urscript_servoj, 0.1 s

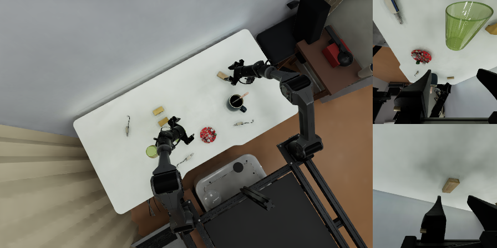R joints -7 144 -83 71 25 68, 505 -270 62, 44 36 -82, -64 77 0, 62. L joints -14 122 -63 -58 32 -68, 355 95 124, 10 -52 -85, 98 20 0, 99. Camera 225 162 1258, 13 -7 -99, -50 -87 0
servoj([-0.1290, 2.5124, -1.4405, 1.2478, 0.4436, 1.1897]) # right
rq_move(96) # right
servoj([-0.2525, 2.1372, -1.1026, -1.0058, 0.5577, -1.1892]) # left
rq_move(1) # left

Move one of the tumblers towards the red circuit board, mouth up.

servoj([-0.1197, 2.5483, -1.4662, 1.2868, 0.4487, 1.1625]) # right
servoj([-0.2113, 2.1309, -1.0826, -0.9372, 0.5164, -1.2170]) # left
rq_move(0) # left
